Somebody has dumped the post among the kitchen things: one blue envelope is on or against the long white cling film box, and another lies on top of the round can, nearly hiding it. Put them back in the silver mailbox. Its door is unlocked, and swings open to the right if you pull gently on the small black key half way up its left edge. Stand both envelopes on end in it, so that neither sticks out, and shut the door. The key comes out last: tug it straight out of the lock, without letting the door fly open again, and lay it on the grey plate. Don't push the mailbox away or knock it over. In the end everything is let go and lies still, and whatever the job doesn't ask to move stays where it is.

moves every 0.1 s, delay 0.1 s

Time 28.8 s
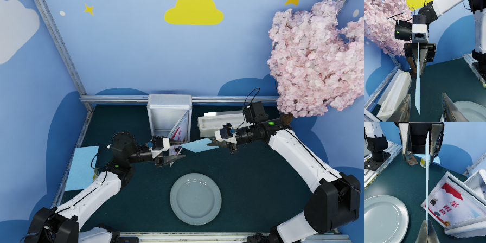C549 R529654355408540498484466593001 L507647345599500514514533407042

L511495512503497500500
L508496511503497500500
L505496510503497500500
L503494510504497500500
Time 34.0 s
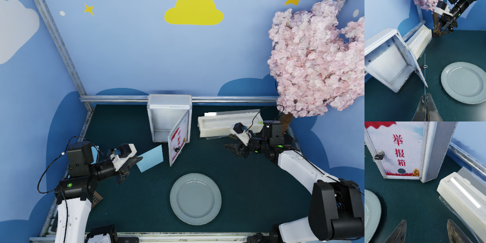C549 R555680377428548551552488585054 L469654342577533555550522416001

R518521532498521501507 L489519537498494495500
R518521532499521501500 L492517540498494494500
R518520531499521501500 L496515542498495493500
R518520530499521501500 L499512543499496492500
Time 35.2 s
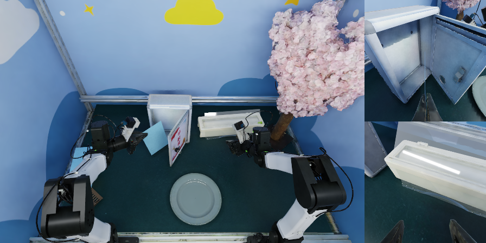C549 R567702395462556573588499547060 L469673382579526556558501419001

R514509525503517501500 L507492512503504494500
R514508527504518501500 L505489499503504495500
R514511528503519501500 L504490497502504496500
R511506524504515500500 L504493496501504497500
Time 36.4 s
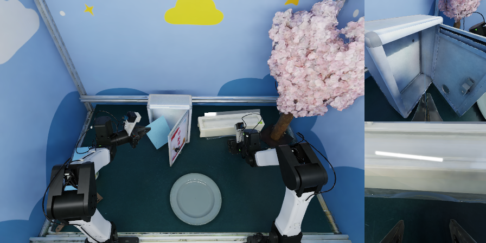C549 R573714403485561578598502517060 L471671387582520553555499416001

R505499515505507499500
R504496514505505499500
R503494514505504499500
R503494513505503499500
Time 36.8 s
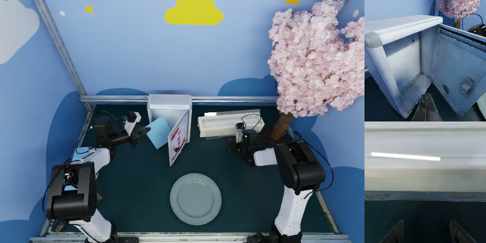C549 R574716404488561578599502514060 L471671387582519553555499416001

R503495512504503499500
R502497509504503500500
R502497506503502500500
R501498503
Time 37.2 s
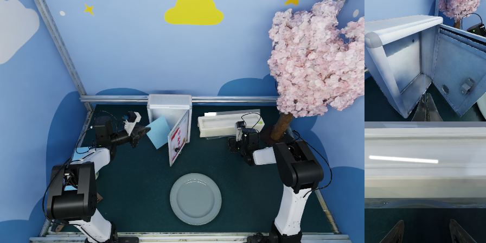C549 R574715406490559580599501511060 L471671387582519553555499416001

R500498502
hold
hold
hold
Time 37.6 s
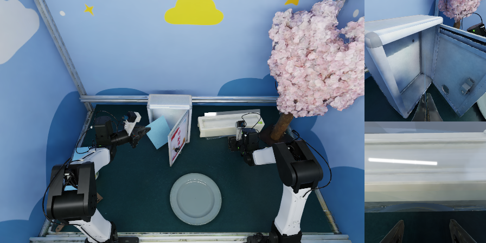C549 R574714407491557582599500510060 L471671387582519553555499416001

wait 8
R499501508
R499501517
R499501521
R500502518
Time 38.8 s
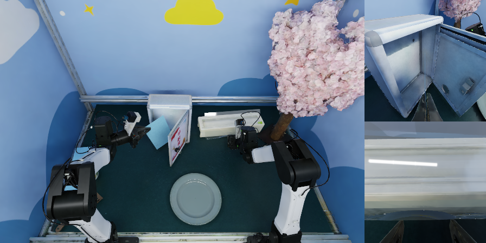C549 R574714410491556582599501510060 L471672387582520553555498416001

R502504513
R503505512497500499500
R503504514
R502501516
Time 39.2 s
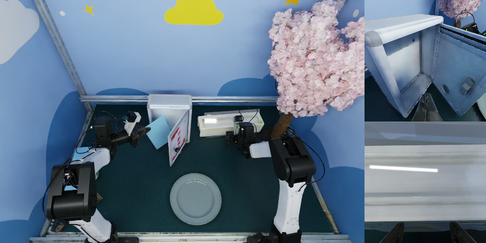C549 R573714416491557582599501510060 L471672387582520553555498416001

R502499516
R503498514
R504498512
R504498508
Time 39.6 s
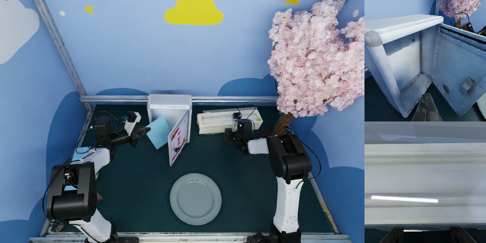C549 R572715420491558581599500510060 L471672387582520553555498416001

R505499507
R505499508
R505499510
R505499510
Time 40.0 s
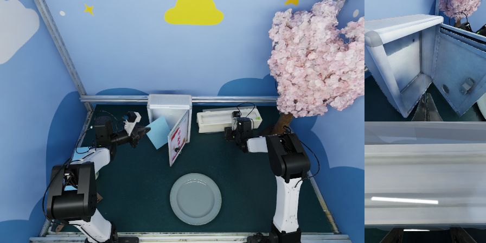C549 R572715422491558581599501510060 L471672387582520553555498416001

R505499507
R506499504
R506499503
R506500502
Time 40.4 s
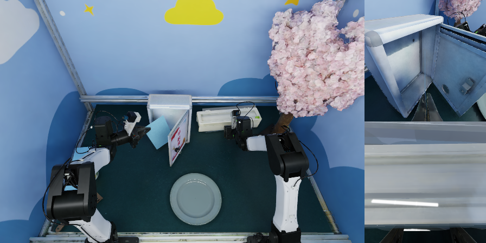C549 R572715424491558581599501511060 L471672387582520553555498416001

R506500502
R506499502
R505499502
R504499502
R502499501
hold
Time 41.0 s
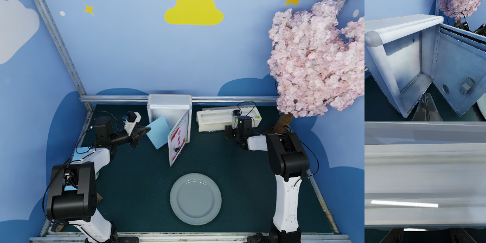C549 R573715425491558581599501511060 L471672387582520553555498416001

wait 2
R501496486 L506499504
R501492471 L513499509
R502490463 L516500511
R490476464502499501493 L517503512
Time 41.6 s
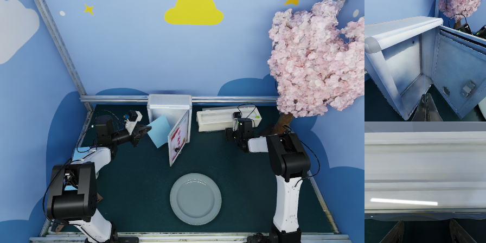C549 R574717420491560579599500511060 L473670388582519553554500416001

R478464472506499501493 L514508514
R470462472507499502495 L514511515497498499500
R474473478505499502500 L510510512497499499500
R476477478504500502487 L510509511497499499500
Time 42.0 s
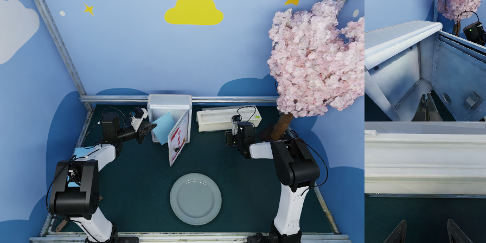C549 R568710411489558580599499514054 L478669391583519553554501416001

R477478477503501502487 L510508512
R473475471503501502493 L513509513
R476476476503500503500 L511510511
R477477474503501503488 L509510511498499499500
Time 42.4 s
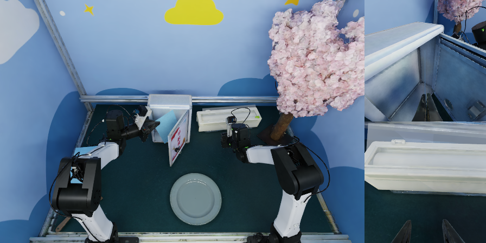C549 R560704406487555582599499516041 L481669393583519553553501416001

R480480472502501502488 L508508512498498498500
R477480467501501502493 L510507514
R480482472 L509508511
R481481472501501502487 L506507512
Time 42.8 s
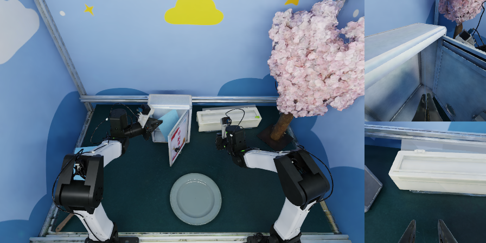C549 R551697400484552584598500519030 L484669396583519553554501416001

R482483471500502502487 L504507512499499498500
R479482466500501501493 L504506514499499497500
R483485471 L503508511499499497500
R484485471501501501491 L503509511499500497500
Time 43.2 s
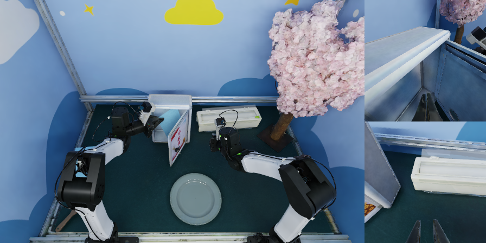C549 R543690394481549585598500521017 L485668398583517554554501416001

R485486471500502501491 L501508512500500496500
R480484467501501501495 L501508515500500495500
R484486472 L501509511500500496500
R485484474501501502494 L501508507499501497500
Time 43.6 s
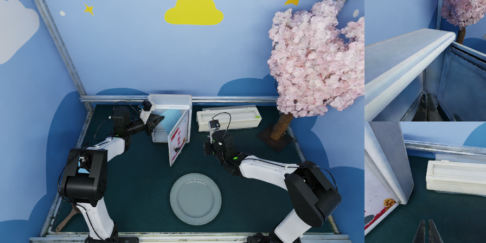C549 R535685386478547586597500524006 L485668401583514555555501416001

R484483475501502501495 L501506504
R478479472502501502500 L501506503
R480479477503501502500 L502508502
R481475480504501503500 L502510501
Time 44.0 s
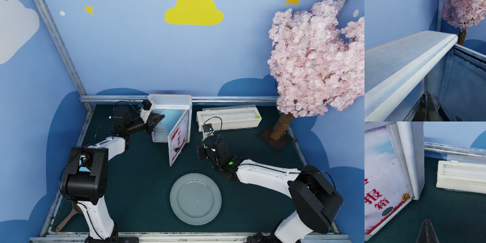C549 R528683380477547585596499526000 L485667402583513555555501417001

R480475480504502503500 L501510501
R476474478504502503500 L501506500
R478478480503501503500 L501502499
R484484484502502502500
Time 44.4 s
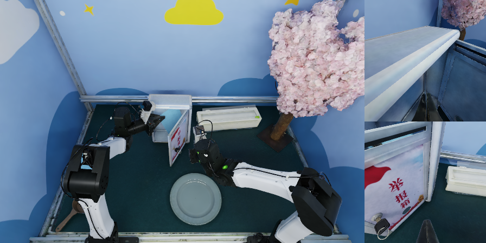C549 R517676374473542587595500530000 L486670403583513554554499416001

R489490488501503501500
R488493489501503501500
R487496488
R490499489
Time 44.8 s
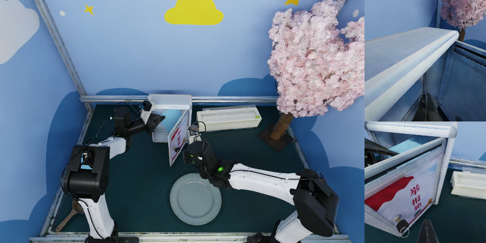C549 R512672371472539588595500530000 L486669403584513553554499416001

R493499491500502500500
R495498493
R495498493
R494498492500501500500
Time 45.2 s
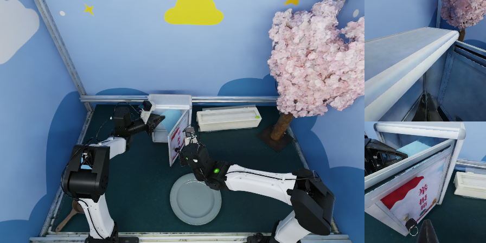C549 R509671369472539588595500530000 L486669403584513553554499416001

R494498492
R496500493
R499501494
R501501495
